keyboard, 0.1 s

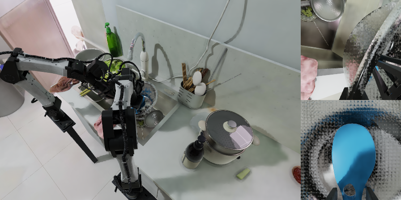R -88 680 521, 13 96 25, 91 -1 -42, 36. L -184 653 554, 66 74 -14, 71 -68 -19, 13. Camera 812, -1 77 63, 100 1 0

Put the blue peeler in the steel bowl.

R> r1 z10 L> x13
